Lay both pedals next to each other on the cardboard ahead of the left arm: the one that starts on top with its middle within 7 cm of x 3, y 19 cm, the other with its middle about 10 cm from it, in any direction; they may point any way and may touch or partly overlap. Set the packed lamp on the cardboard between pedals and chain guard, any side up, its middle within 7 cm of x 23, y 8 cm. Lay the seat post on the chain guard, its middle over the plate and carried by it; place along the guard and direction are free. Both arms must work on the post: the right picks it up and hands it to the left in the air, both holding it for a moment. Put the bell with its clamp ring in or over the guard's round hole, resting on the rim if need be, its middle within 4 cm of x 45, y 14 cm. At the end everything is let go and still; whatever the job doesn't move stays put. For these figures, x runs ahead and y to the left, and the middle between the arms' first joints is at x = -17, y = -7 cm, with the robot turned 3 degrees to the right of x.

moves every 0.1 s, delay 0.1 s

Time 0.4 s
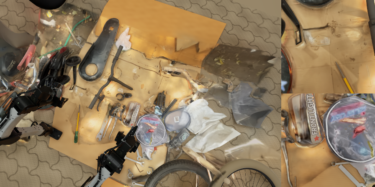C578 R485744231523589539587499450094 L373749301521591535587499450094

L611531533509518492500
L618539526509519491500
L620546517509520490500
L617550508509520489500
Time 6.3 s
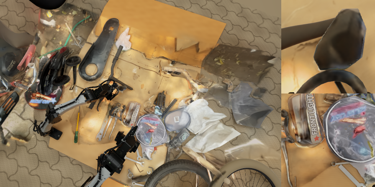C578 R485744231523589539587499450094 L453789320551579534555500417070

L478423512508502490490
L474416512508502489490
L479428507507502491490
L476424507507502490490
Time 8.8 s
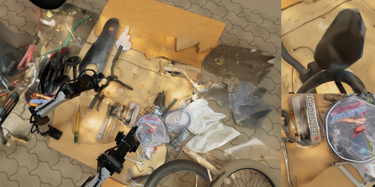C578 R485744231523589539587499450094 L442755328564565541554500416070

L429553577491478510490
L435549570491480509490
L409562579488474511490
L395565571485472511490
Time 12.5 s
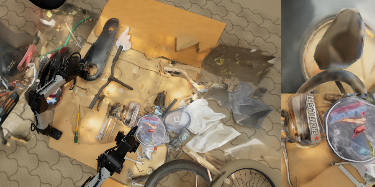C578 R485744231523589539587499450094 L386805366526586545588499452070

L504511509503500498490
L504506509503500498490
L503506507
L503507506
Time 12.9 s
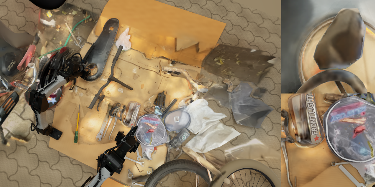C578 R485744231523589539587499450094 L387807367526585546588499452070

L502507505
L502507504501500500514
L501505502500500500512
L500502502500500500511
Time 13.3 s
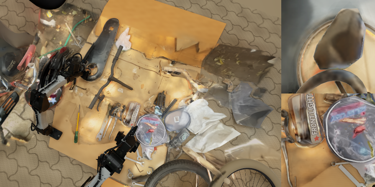C578 R485744231523589539587499450094 L387809368527584547588499452076

hold
hold
hold
L500486500
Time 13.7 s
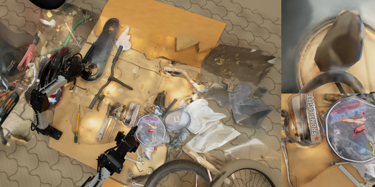C578 R485744231523589539587499450094 L387809368527584547588499452081

L500471500
L500452499504500498500
L499438496508500496500
L497424490512500493500
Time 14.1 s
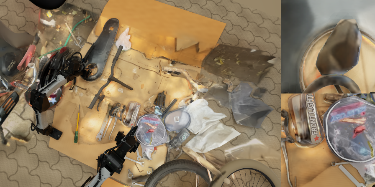C578 R485744231523589539587499450094 L388806370527583548588499452081

L497429491511500494500
L499419493516500491500
L501416494519500490500
L500414490520500489500
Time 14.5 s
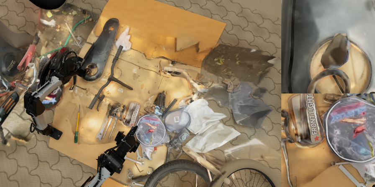C578 R485744231523589539587499450094 L387790368531577555588499452081

L501427494517500491500
L503420495519500489500
L502418493520500489500
L501413489521500488500
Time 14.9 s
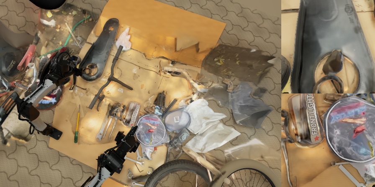C578 R485744231523589539587499450094 L387774367537567565588499452081

L501425491518500490500
L501418491520500489500
L500439493515500492500
L499455493511500494500
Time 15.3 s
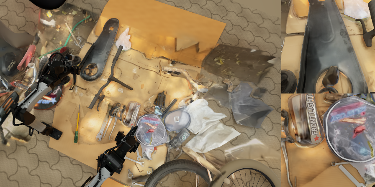C578 R485744231523589539587499450094 L388757366542554573587499451081

L498466493508500496500
L498472492506500497500
L498472492506500497500
L498472492506500497500
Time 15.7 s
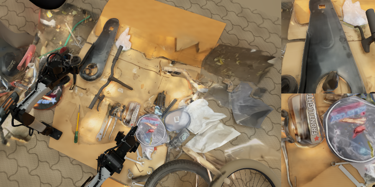C578 R485744231523589539587499450094 L388754366542551575587499451081

L499473493506500497500
L499478496505500497500
L499488499503499498500
hold
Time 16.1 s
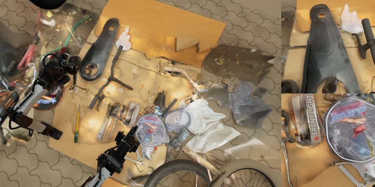C578 R485744231523589539587499450094 L388746364544545577587499451081

L500507501
L500507501
L501505501
L501504501
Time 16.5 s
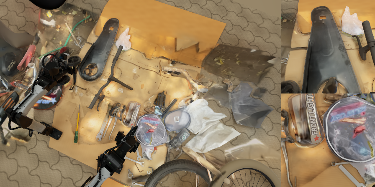C578 R485744231523589539587499450094 L387746364544545578588499452081

L501504501
L501504501
L501504501
L501504501
L501504501
R500501500500499499500 L501504501
R500503502500497498500 L500503501
R500507504500493496500 L500503501
R501511507501488493500 L500503501
R500512509502482489500 L500503501
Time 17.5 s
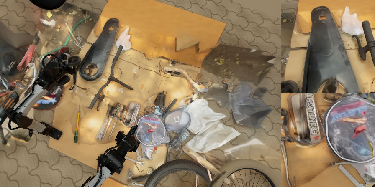C578 R485746231522590538588498452094 L388746364544545578588499452081

R499511512504477485500 L500503501
R498511515505473481500 L500503501
R497514518506469479500 L500503501
R497517519506466477500 L500503501
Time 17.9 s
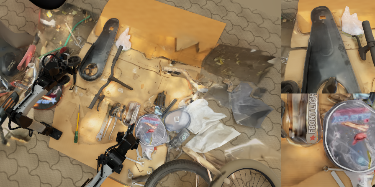C578 R485754232524588540595489470094 L388746364544545578588499452081

R497518520507464475500
R496519521507463473500
R494519522508461471500
R493519521508461469500
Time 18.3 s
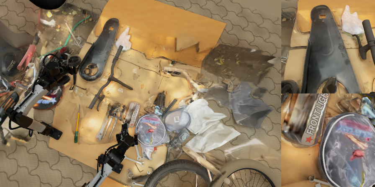C578 R485766234526584548596470500094 L388747365544546578588499452081

R492519520508461468500
R491518519508462467500
R490517517508464467500
R489515515508465467500
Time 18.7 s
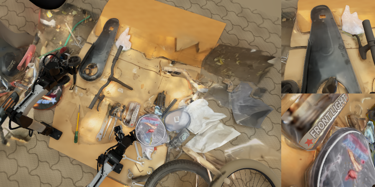C578 R483779235527577558580448531094 L388747365544546578588499452081

R489513514508468468500
R489510513508470469500
R489508512508473472500
R490505510508476474500
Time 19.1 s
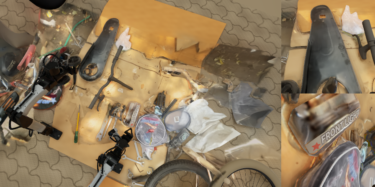C578 R480789235528570566552431550094 L388747365544546578588499452081

R491501510507479478500
R492498510507483482500
R493493510507487486500
R494491509506490491500
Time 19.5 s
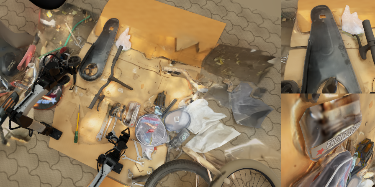C578 R478794236529564572530423556094 L388747365544546578588499452081

R495490508506493494500
R496490507505495496500
R496492506505495498500
R495493505504496498500
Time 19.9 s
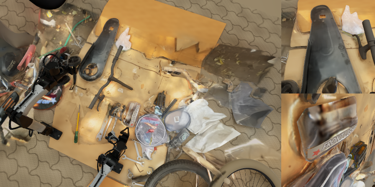C578 R478793236529561574524421556094 L388747365544546578588499452081

R495493505504496499500
R496495504504497499500
R497497503502498500500
R498499502
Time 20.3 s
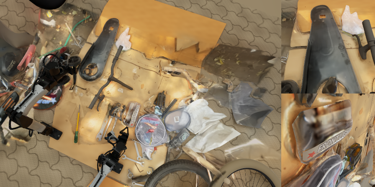C578 R478791238528558576521419554094 L388747365544546578588499452081

hold
hold
hold
hold
R501511503500500500460
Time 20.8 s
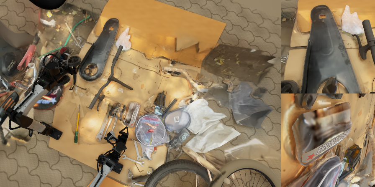C578 R477791238527558577521419554094 L388747365544546578588499452081

R501522507500500500460
R501533509500500500477
R502538509
R505532511502502499500
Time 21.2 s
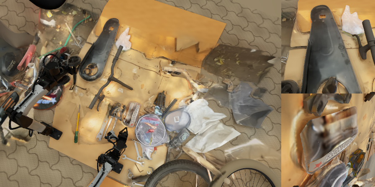C578 R476799239524560576521420556053 L388747365544546578588499452081

R508525513504503497500
R510510512506504496500
R511499508506505496500
R511491505506505496500
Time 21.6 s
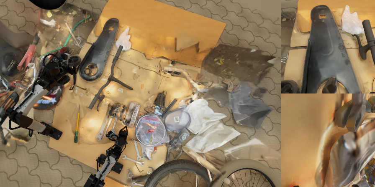C578 R475810242521562576520421558052 L388747365544546578588499452081

R509494502503505498500
R509502504501505499500
R510506507499505500500
R510509512499505500500
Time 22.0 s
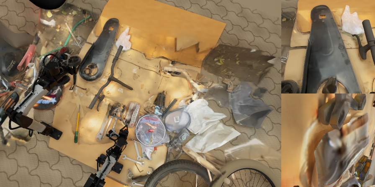C578 R476808244524557578518418554052 L388747365544546578588499452081

R512505516500504500500
R514498520502504499500
R514500518501504499500
R512500516501504499500
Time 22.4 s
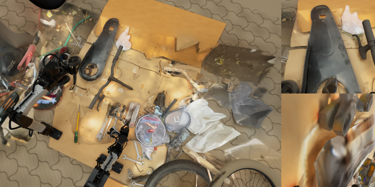C578 R478811248523558578519419555052 L388747365544546578588499452081

R511500515500504499500
R509500509499504500500
R508501505499504500500
R508505503499504500500
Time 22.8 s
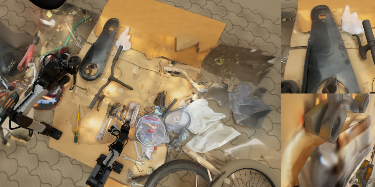C578 R479810252524557579518418554052 L388747365544546578588499452081

R508509504499504500500
R507508503499503500500
R506508501498503501500
R504508499496503501500
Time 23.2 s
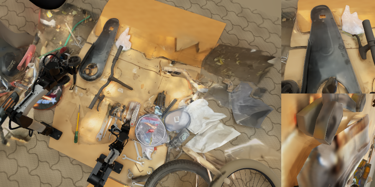C578 R480810253525555580518416552052 L388747365544546578588499452081

R505508498496504501500
R505508498496504501500
R504508498496503502490
R504508498496503501490
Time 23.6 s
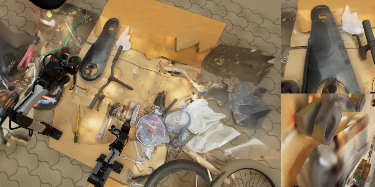C578 R480811253525555580518416552050 L388747365544546578588499452081

R503506498497502501494
R503504498498502500500
R502504497
R502503497
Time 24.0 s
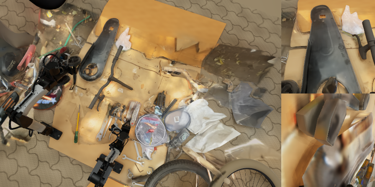C578 R480812253525556579519417553042 L388747365544546578588499452081

R501503497498501500495
R501503497498501500495
R501502497
R501502497
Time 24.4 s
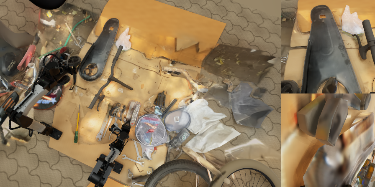C578 R480812253526557578520418553039 L388747365544546578588499452081

R501502497
R501502498499501500494
R501502498499501500494
R501502498499501500494
R501502498499501500504
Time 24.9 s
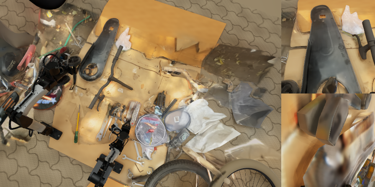C578 R480812253526557578520418553038 L388747365544546578588499452081

R501502498
R500502498499500500490
R500502498
R499502499
R499501499
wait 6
R500492500501500500490
R500485500503500499490
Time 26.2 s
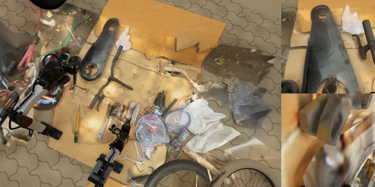C578 R480812253526557578520418554037 L388747365544546578588499452081

R500474500505500498490
R500465501507500498490
R500467504508499497490
R502470509510499497490
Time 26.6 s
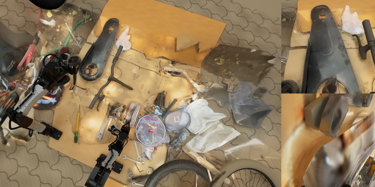C578 R480810250526560575521420556037 L388747365544546578588499452081

R503475513510498497490
R503475514511498497490
R504473516512498496490
R504473516512498496490
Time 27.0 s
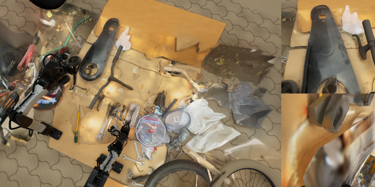C578 R479810249526562574522421558037 L388747365544546578588499452081

R504473516512498496490
R504474515512498496490
R504475515511498496490
R504478514510498497490
R503482512508499498490
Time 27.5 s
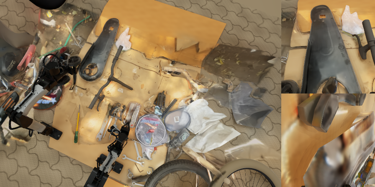C578 R480807250527559576520419555037 L388747365544546578588499452081

R502487509506499498490
R500492506504499499490
R498498502
R497502500
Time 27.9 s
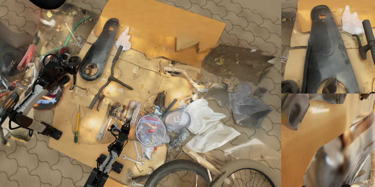C578 R481802253529552580518415549037 L388747365544546578588499452081

R497504499
R498504499
R498504498
R498504498
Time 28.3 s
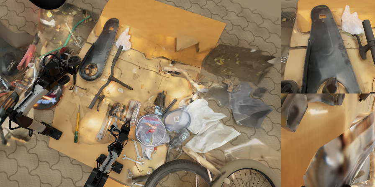C578 R481802253528552581518415549037 L388747365544546578588499452081

R498504498
R499504498
R499504498
R499504498
R490488501
R481473505500500500490
R476459508
R477454509501502499490
R480460504498505500490
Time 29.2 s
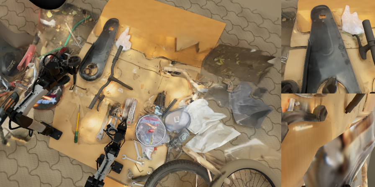C578 R474792257524548585515412545037 L388747365544546578588499452081

R482468500495507500490
R482469499494507500490
R484466500494508499490
R494478497495508499490
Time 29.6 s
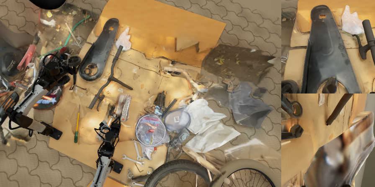C578 R464777261522546586515411544037 L388747365544546578588499452081

R503491494495508498490
R510504491495508498490
R509505492495507498490
R507500495498505497490
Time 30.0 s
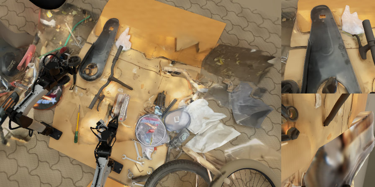C578 R462774261524549584517413546037 L388747365544546578588499452081

R507498497499505497490
R505497498500504497490
R503496499
R501496500
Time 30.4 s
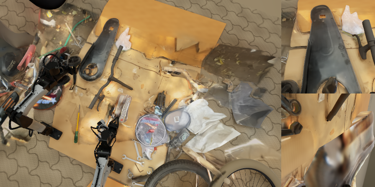C578 R463775259528550582517413547037 L388747365544546578588499452081

R501496501
R500496501
R499497501
hold
